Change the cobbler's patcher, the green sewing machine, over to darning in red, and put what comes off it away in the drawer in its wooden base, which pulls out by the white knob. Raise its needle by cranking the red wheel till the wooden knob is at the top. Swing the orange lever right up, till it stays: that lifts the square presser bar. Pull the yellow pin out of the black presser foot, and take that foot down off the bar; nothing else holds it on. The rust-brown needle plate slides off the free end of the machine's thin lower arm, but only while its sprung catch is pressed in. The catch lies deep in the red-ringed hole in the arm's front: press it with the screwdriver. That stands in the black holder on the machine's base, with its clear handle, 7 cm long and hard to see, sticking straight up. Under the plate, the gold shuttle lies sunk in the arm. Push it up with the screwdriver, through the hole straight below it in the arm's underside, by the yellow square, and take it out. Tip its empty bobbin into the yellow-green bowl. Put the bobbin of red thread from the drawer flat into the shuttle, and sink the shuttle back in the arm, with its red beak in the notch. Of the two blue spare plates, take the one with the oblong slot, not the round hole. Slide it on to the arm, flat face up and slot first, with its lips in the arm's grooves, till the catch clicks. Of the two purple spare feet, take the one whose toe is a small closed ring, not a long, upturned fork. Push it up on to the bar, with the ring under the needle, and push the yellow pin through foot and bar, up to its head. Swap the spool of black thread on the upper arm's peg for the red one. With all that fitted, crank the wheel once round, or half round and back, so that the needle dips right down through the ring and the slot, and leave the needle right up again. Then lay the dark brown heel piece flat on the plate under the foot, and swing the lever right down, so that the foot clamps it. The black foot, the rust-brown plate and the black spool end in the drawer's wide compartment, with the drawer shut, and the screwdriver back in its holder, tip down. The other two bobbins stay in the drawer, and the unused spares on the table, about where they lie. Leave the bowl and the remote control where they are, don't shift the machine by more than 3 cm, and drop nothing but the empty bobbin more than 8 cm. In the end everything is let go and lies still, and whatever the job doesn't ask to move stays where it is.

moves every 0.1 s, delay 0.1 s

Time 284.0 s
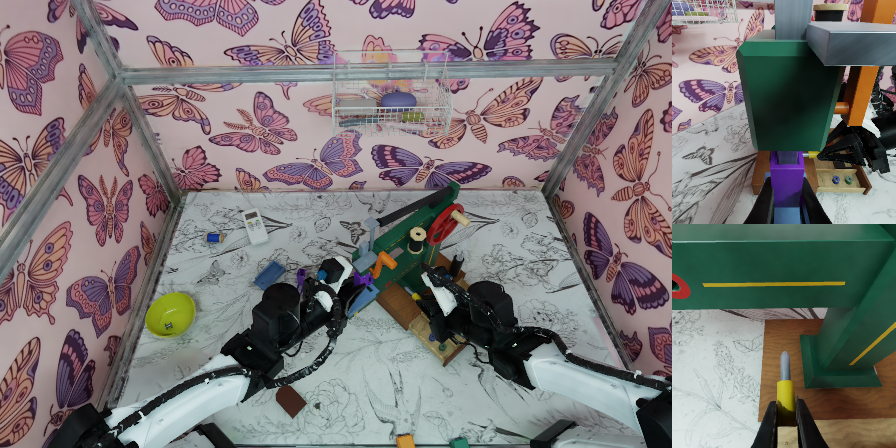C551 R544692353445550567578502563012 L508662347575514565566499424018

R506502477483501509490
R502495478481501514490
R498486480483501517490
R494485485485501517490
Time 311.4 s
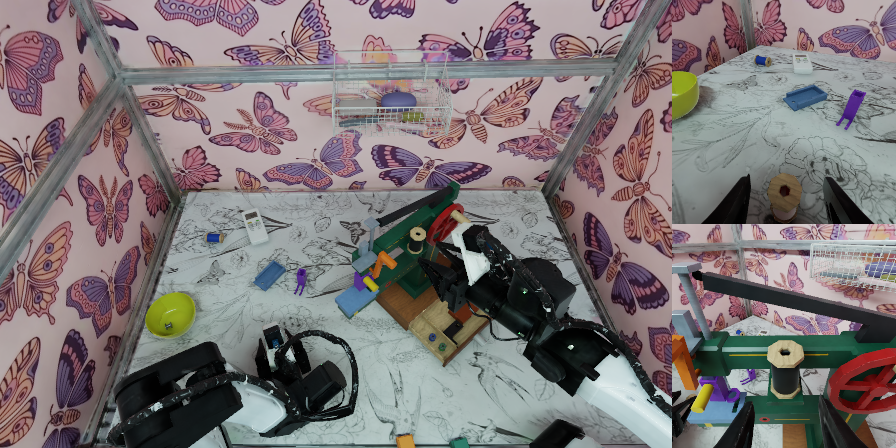C551 R539643350437516576577502564045 L461705338460524589591500541053

R499491500502500503500
R499492500
R499494499
R499496499
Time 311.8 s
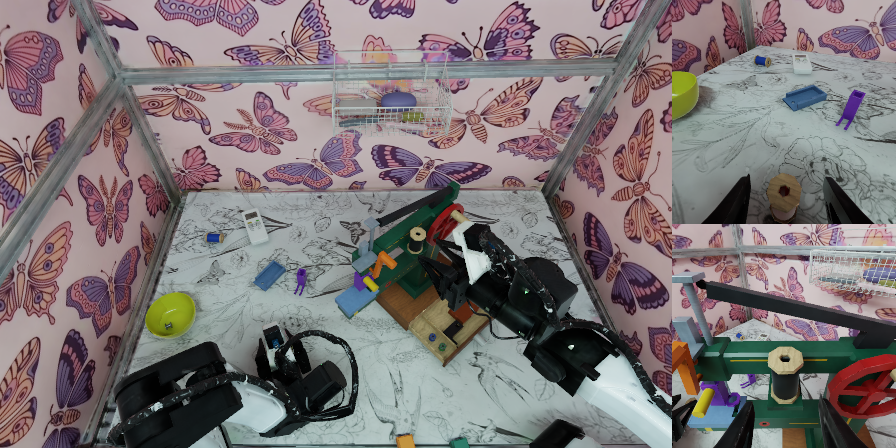C551 R539641350436514576577501564045 L461705338460524589591499541053

hold
hold
hold
hold
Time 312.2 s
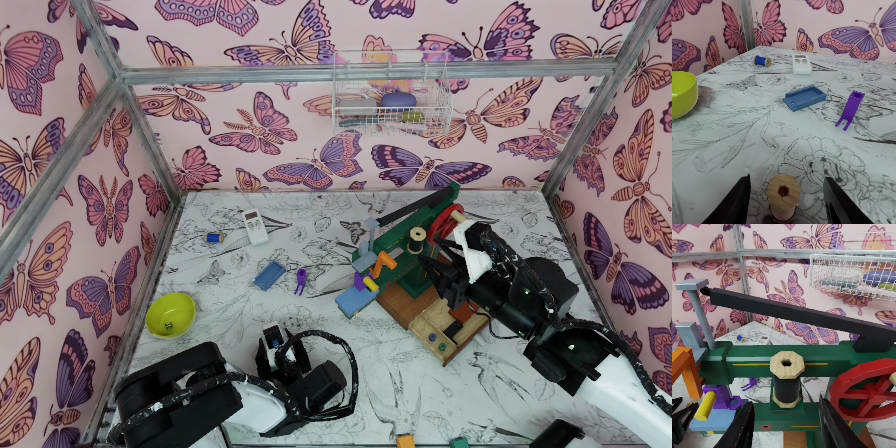C551 R538640350436512576577502564045 L461705338461524589591499541053

hold
R498502503 L500505500
R495502507 L500508501
R492503510 L499511502
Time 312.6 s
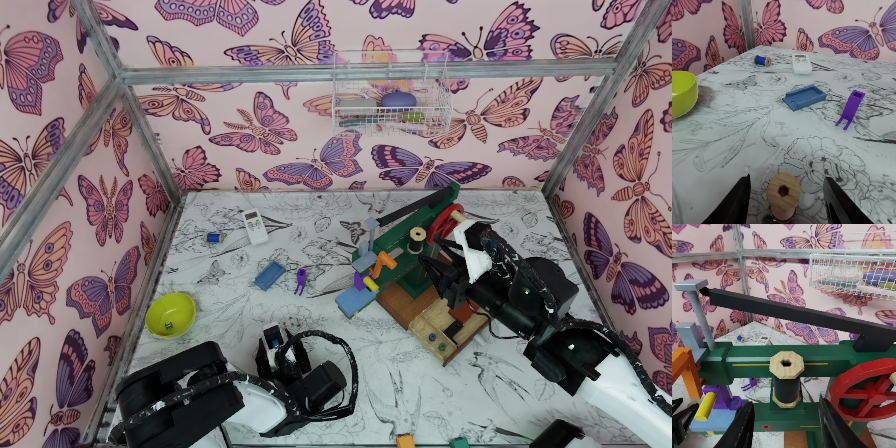C551 R538640350436512576577502564045 L461705338460524589591499541053

R491503512 L500510503
R492501511 L501509504500500498500
R493500511 L503508505
R495498507 L504506504
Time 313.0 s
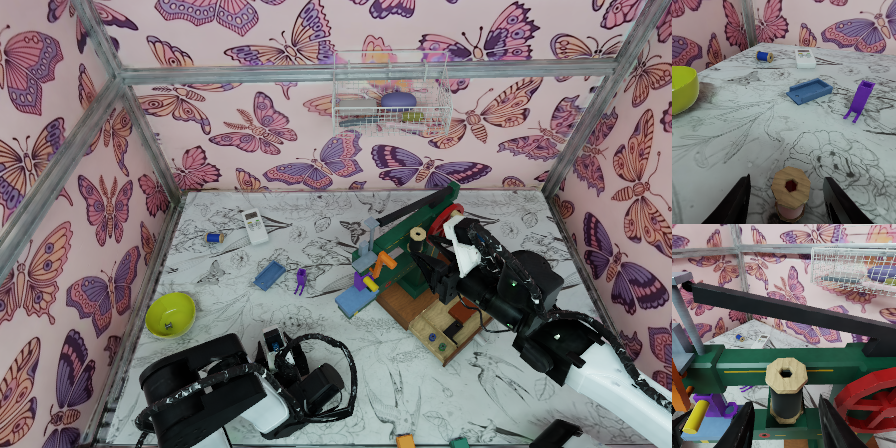C551 R536642354436514576577503564045 L460709339459524588591502541053

R496499506 L503507504
R496499505 L503507503
R496500504 L502507503
R497501503 L503507503
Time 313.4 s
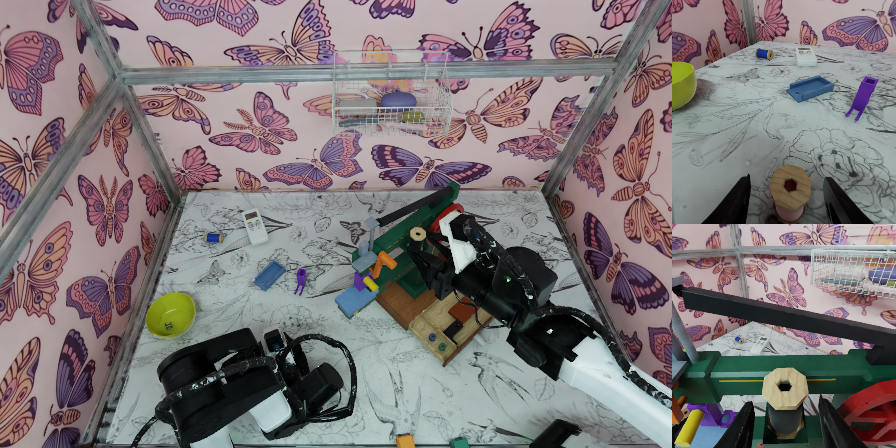C551 R534642355436513576577502564045 L459711339459524588591502542053

R499500502 L503508504
L503508504
L503505503
L504502503
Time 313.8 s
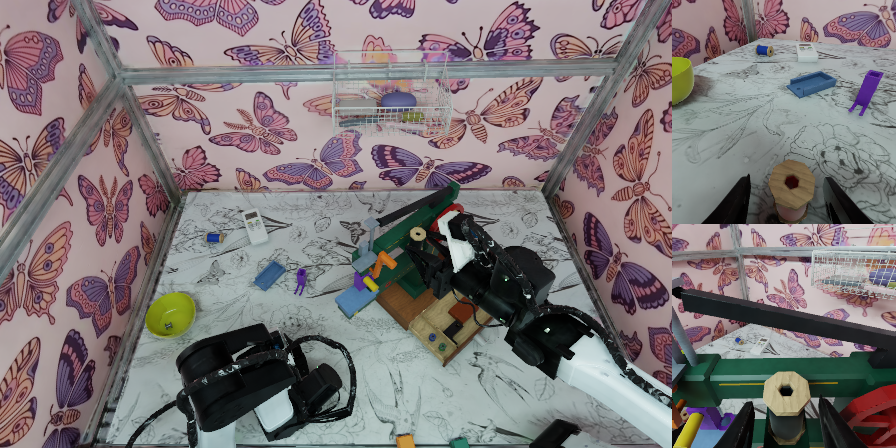C551 R534642356436512576577502564045 L459713339459524588591502542053

L504500502
L503501502
L502502501
L502502501
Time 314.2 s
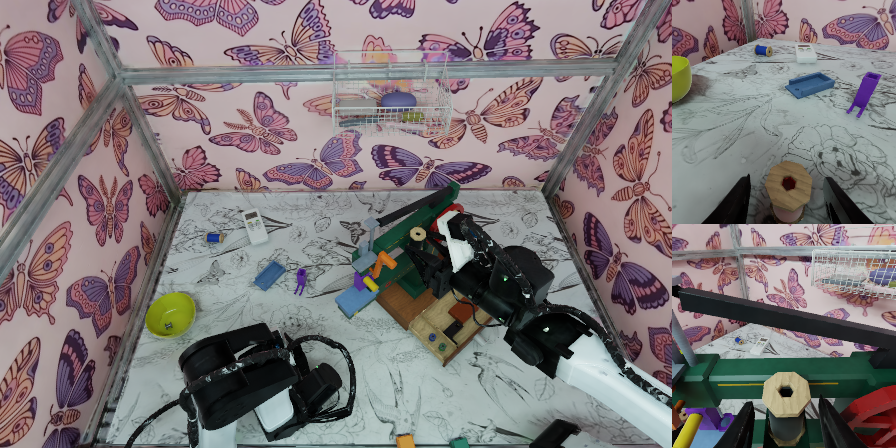C551 R534642356436513576577502564045 L459713340459523588591500542053

L502502501
hold
hold
hold
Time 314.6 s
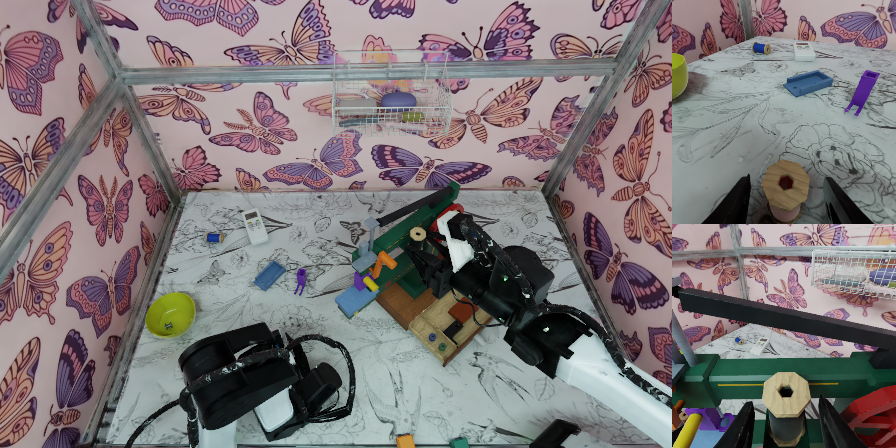C551 R534642356436513576577502564045 L460714340460525589591499541053

hold
hold
hold
R500500500500501499467 L500499500500500500460
R500500500500501499467 L500499500500500500460
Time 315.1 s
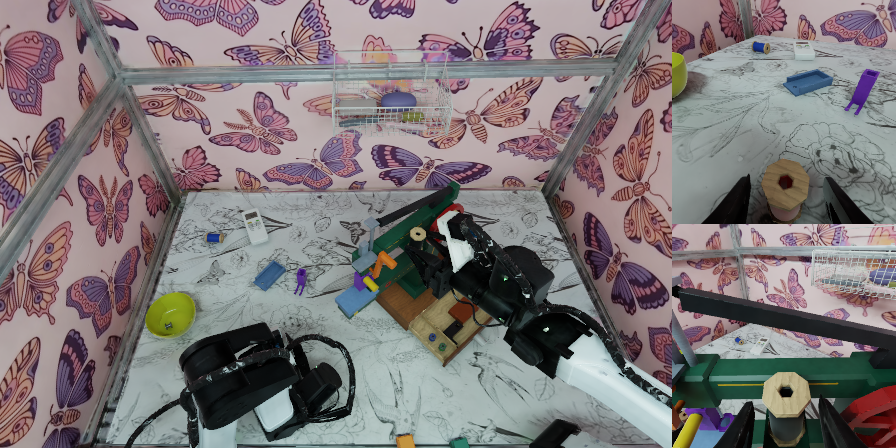C551 R534642356436513576577502564037 L460714340461525588591500541044

R500500500500501499482 L500499500500500500477
R500502500500500499489 L500499500500500500489
R500502500500500499489 L500499500500500500489
R500502500500500499489 L500499500500500500489
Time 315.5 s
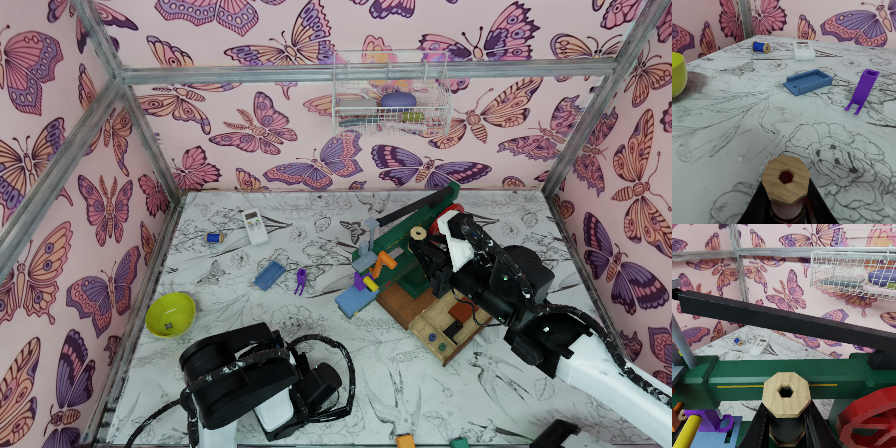C551 R534642356437512576577502564023 L460714340461525588591500541024

R500493500 L500485500
R500484499 L500471500
R500478499 L507460503499502497490
R501477499 L512461504496504496490
R501482499 L512471504492505499490
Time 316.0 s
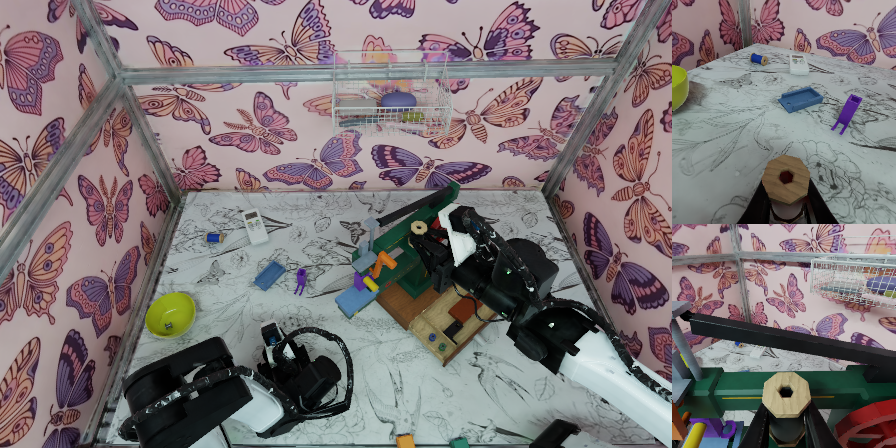C551 R534637356437512576577502564023 L462704341463524590591491540024

R503485498497501501490 L514474501491507500490
R505491497493502501490 L516474499491509500490
R506494497492502500490 L517475498492509498490
R512498495486505504490 L518472497493509498490
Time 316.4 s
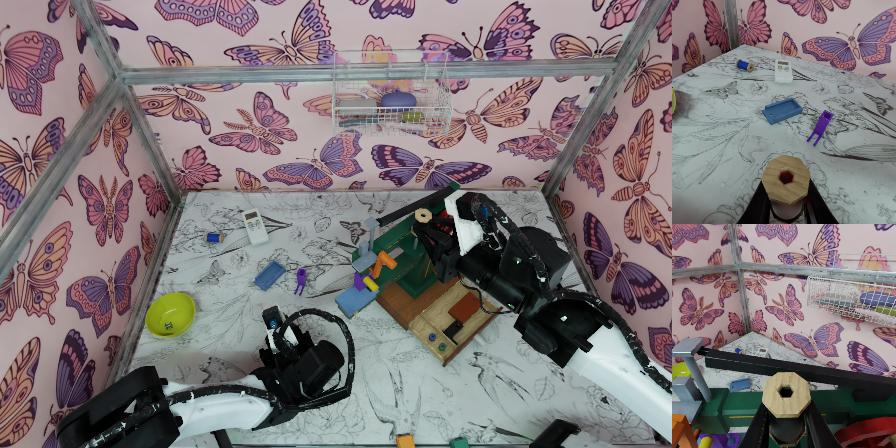C551 R534629356437511577578503563023 L466693343470530590593488535024

R517503492480507506490 L518472496494509499490
R520510491477508508490 L520468492495511499490
R522512489477508508490 L520464489496511499490
R519513491482507507490 L517470490497509500490
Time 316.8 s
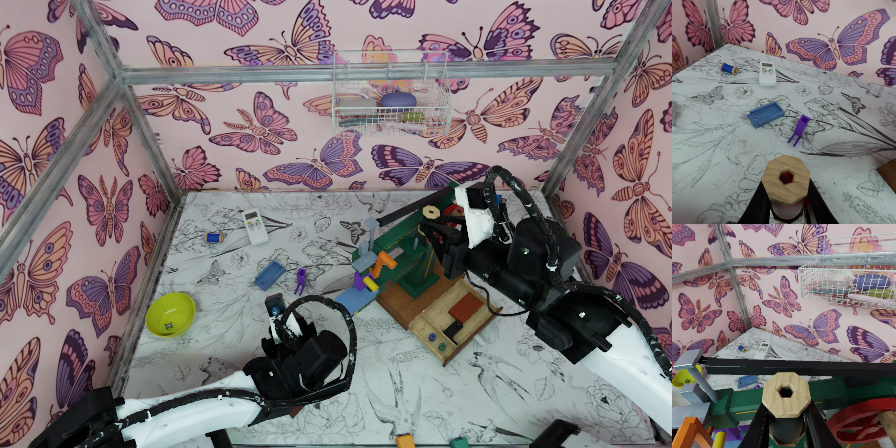C551 R537627355441518578580515557023 L471683342479534591595486528024

R516515493484507506490 L516469488497509501490
R514515494486506505490 L517469486497510502490
R513513494487506505490 L519462483498511501490
R515514494487506506490 L522459482500511500490
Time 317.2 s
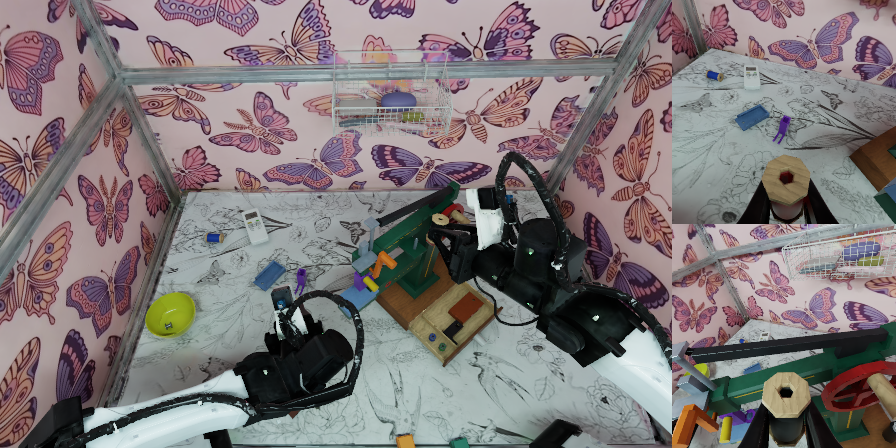C551 R541631353444527579583527549023 L477673339488536592597487518024

R517515493486507507490 L522462480500511501490
R517516493486507507490 L521467480500510502490
R518526492483509508490 L521469480500509502490
R519535492479510509490 L523471481501509501490
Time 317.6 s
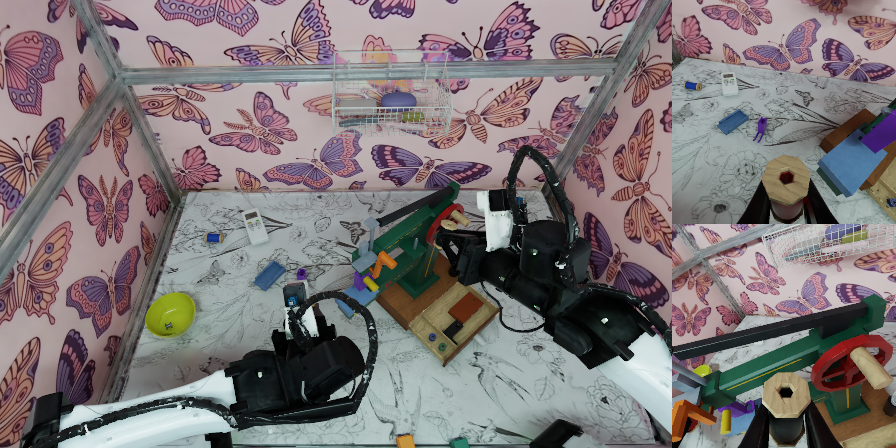C551 R544633352447532579584535542023 L484662334499537593599487506024

R519542493477511509490 L527473481502508501490
R518549494476511508490 L528474481502507500490
R514546494479509507490 L532474482502506499490
R511540493482507506490 L533475483502505498490
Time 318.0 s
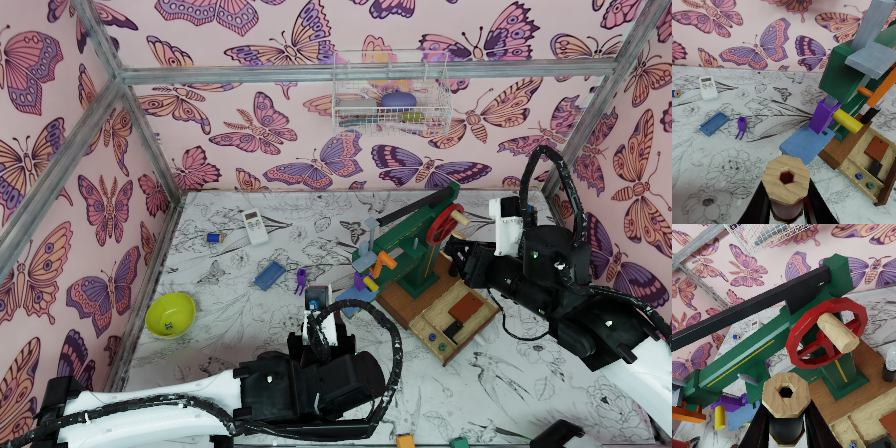C551 R550641351453541578584549524023 L495654327511538592599489492024

R509533493485506505490 L534476484502504497490
R509532493486506505490 L536477487502503497490
R509534494485506505490 L537476491503501496490
R509536494485506505490 L535477494503500496490
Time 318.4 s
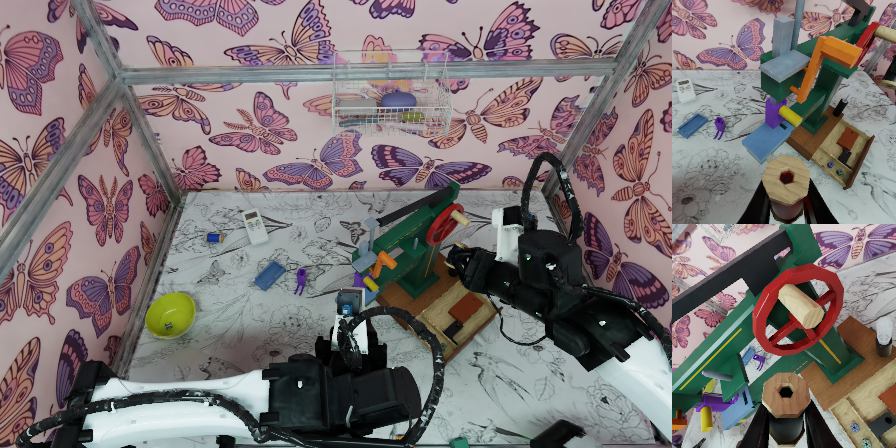C551 R552648351457548576582555512024 L508649322518539590598489485023

R508538494484506505490 L534477498503499496490
R507540493483506506490 L533476501504498496490
R508548494479508507490 L534474509505495497490
R509556495475510508490 L533473515506494498490
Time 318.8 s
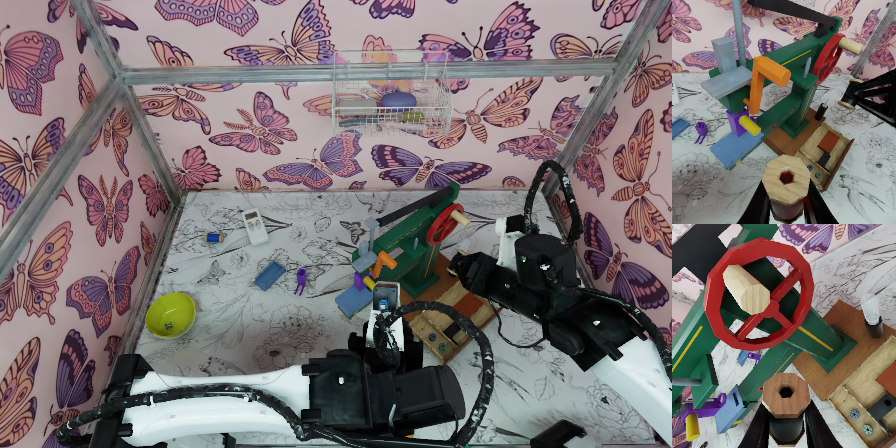C551 R555654351459554574580561500024 L520644321520538590598487484023

R508559495474511508490 L531473522508492500490
R508559493474511508490 L526473527509490502490
R506548492478509507490 L518476524508491502490
R506548492478510507490 L514478524509491504490
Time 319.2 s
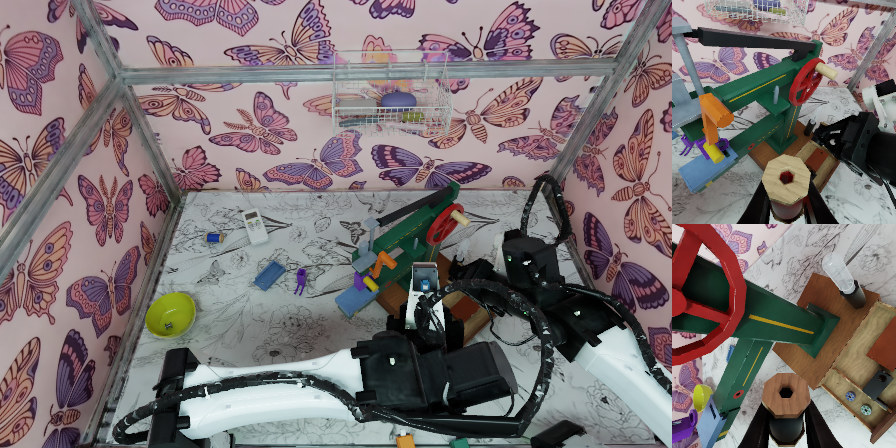C551 R557667352464565567574564478024 L532637327515534593598486489023

R506551493476511508490 L509479525509491505490
R506556493473512508490 L509477533510488506490
R506558493472512508490 L507477539511487508490
R503544491479509506490 L503482530509489507490
